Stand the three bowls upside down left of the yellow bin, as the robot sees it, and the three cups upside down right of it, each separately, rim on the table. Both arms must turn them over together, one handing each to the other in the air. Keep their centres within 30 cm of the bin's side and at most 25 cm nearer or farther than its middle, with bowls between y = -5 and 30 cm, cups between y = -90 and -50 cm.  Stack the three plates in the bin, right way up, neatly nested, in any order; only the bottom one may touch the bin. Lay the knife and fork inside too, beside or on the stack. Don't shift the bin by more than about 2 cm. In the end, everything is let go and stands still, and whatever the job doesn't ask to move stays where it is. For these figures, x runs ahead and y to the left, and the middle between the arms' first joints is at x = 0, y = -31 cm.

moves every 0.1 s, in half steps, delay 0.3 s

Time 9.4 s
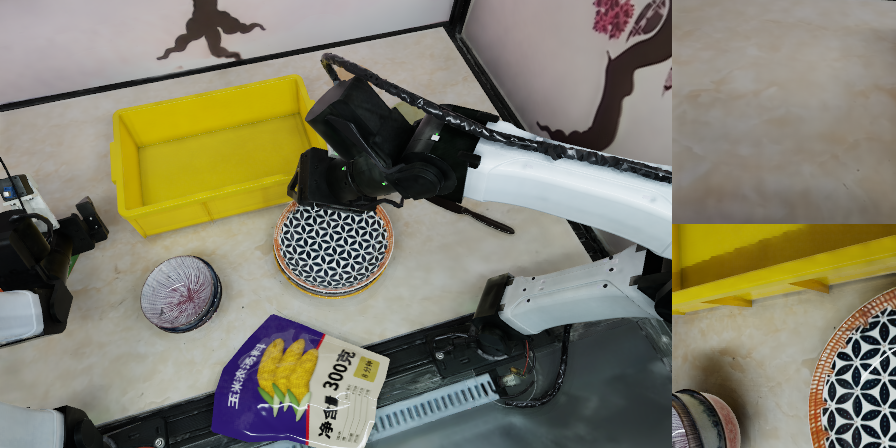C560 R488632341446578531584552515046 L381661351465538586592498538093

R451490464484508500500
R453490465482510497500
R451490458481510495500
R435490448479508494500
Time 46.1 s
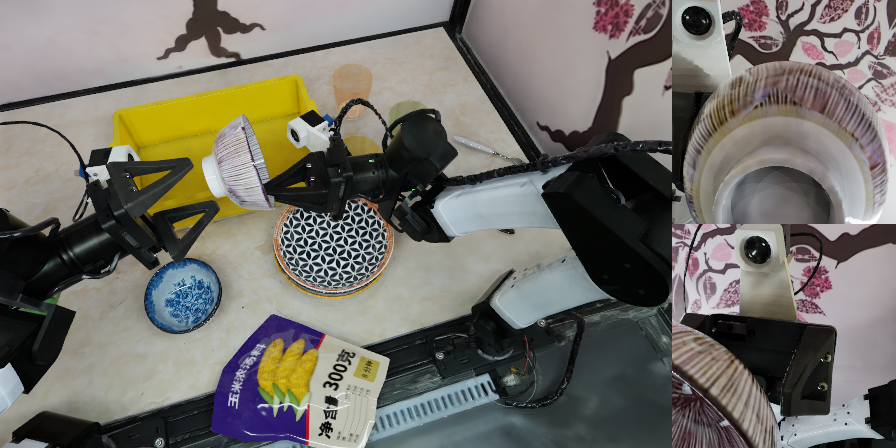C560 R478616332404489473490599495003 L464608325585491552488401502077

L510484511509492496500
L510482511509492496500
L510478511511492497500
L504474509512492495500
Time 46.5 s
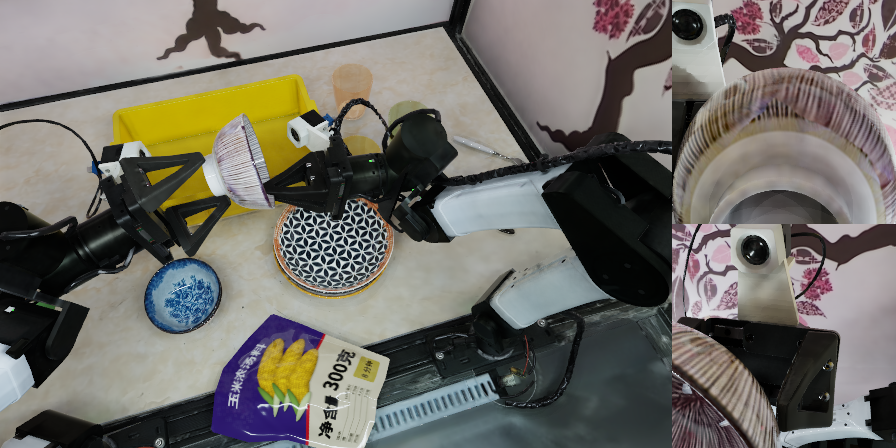C560 R478616332404489473490599495003 L467608327584489553487401501077

L498472506514492495500
L495470505514494495500
L495472505513494497500
L495474503513494497500
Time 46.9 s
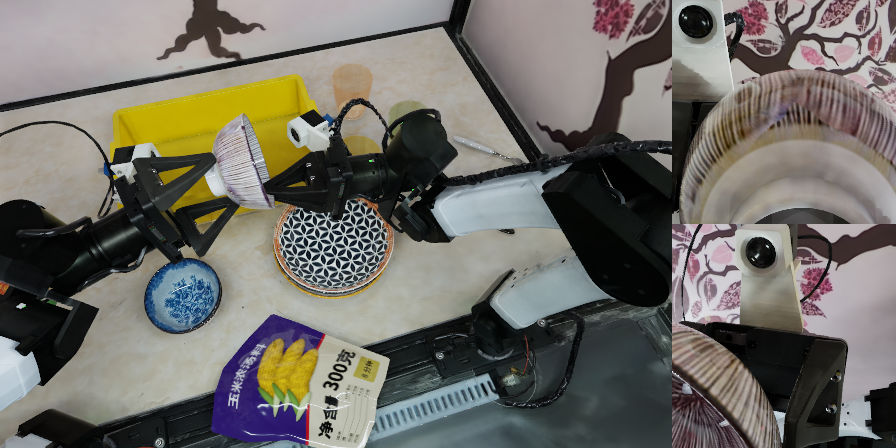C560 R478616332404489473490599495003 L470609328584490553487401502077

L495474503513494497500
L495476503511494497500
L495476503511496497500
L495476503511496497500
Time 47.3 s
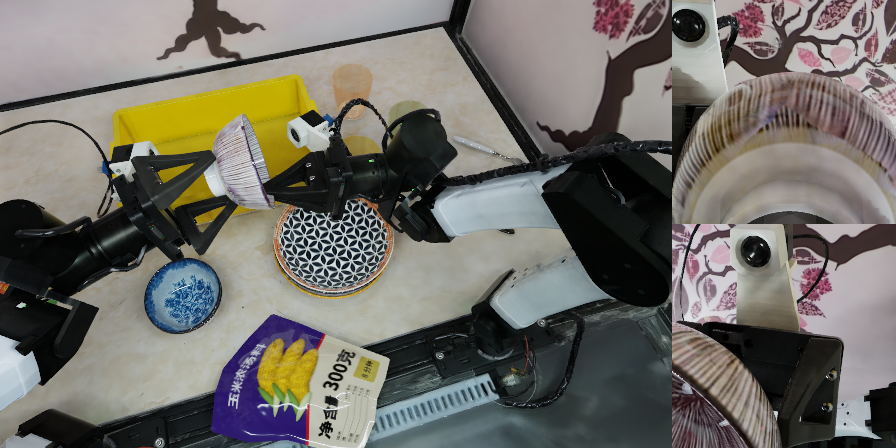C560 R478616332404489473490599495003 L469608328584489554486401501077

L496476501511496497500
L496476501513496497500
L496476501513496497500
L496476501511496497500
L496476501511496497500
L496476501511496497500
L496476501511496497500
L496476501511496497500
L496476501511496497500
L496478501511496497500
L498482501509496498500
L498488501506496500500
L498492501
L498492499
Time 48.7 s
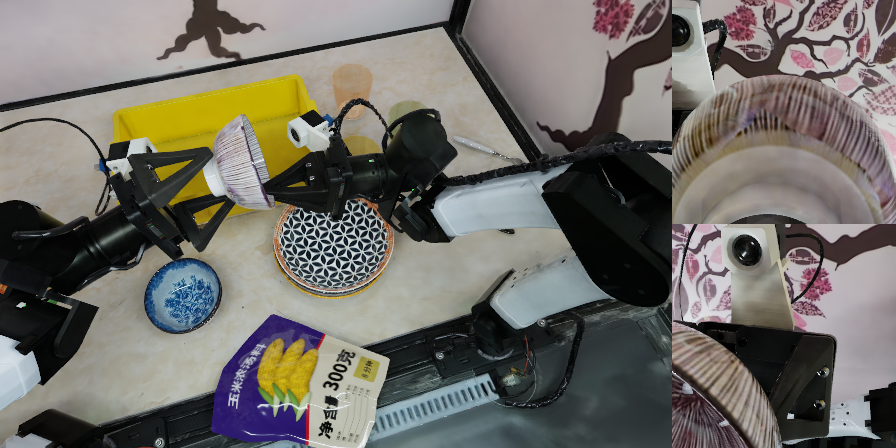C560 R478616332404489473490599495003 L469606328583487554485401498076

L500494500
L500494500
L498494499
L498494499504498499460
L498492499504500499460
R498506499 L499488498506500500460
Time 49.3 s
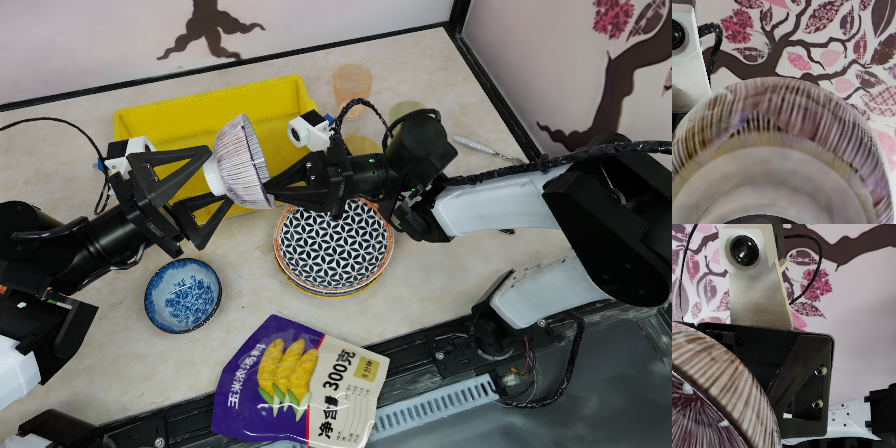C560 R478616332404489473490599495003 L469606329582486555485401498076

R495512495 L501492496504502499460
R495510495 L501492496504502499460
R495510495 L501494496504502499460
R495510495 L501492496
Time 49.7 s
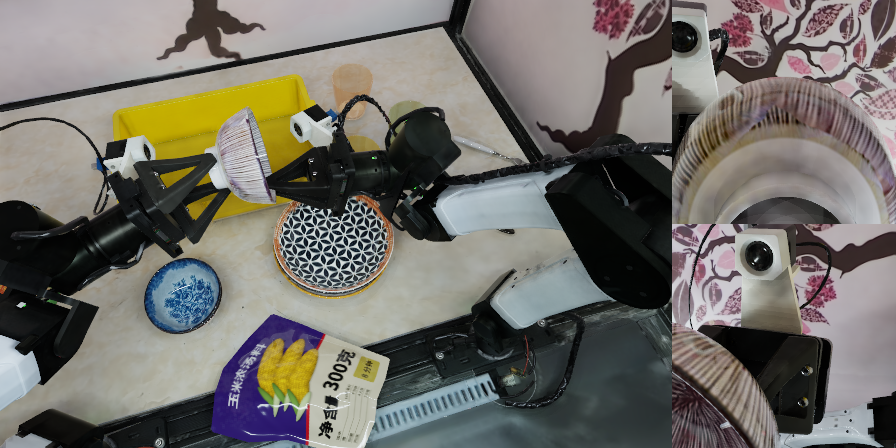C560 R479614333404488475488599497003 L469606329582487556485401498045

R495510495 L501492496
R495510495 L501492496
R497510495 L501492496
R497510495 L501492496
R497510495 L501492496
R497510495 L501494496
R497510495 L501494498
R497510495 L501494498
R497510495 L501494498
R497510495 L501494498
R497510495 L501494498
R497510495 L501494498
R497510495499496498525 L501494498
R497510495499496498525 L501492498
R499508498499498498518 L501492496
R504500507 L501492496
R527502513 L476496498502498501490
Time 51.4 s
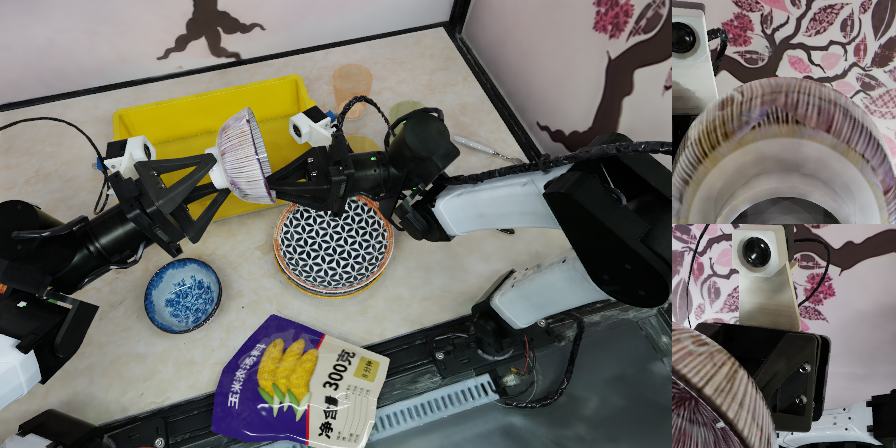C560 R478615333404489473489599496018 L469606329582486555485401497045

R548506521498504499500 L453498498
R540512513489508493519 L428506506498488508490
R523516498481512485519 L419516510493480513490
R506512485479510484509 L437526504488482513490
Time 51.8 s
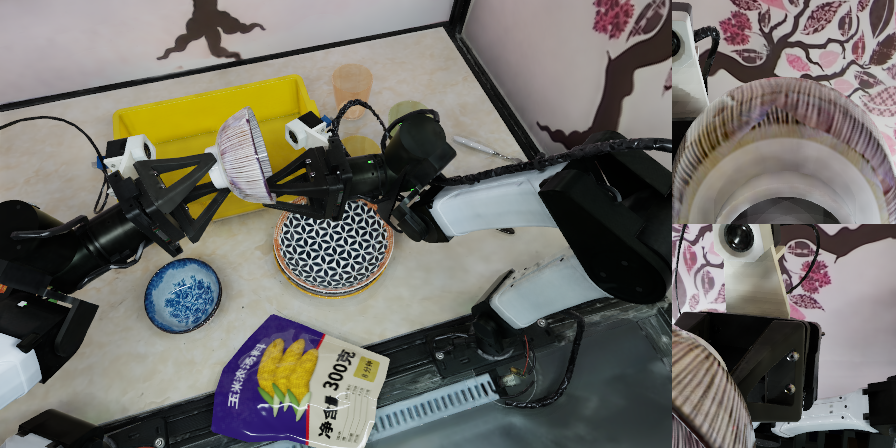C560 R479616332405490471490599496027 L468606329582486555486401497045

R489524489473514476500 L439540511483480516490
R476542498467520469500 L435548520480474520490
R476544504469522469500 L439542521481474518490
R473536507476524467500 L432536521482472520490
